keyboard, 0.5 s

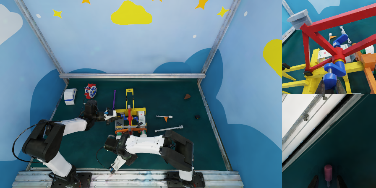R -72 847 201, -1 100 0, -71 -1 70, 26. L -123 745 420, 95 26 17, 8 33 -94, 15. Camera 871, 0 78 63, 100 0 0

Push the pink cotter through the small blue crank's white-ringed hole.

R> d1 f5 x1 L> x15
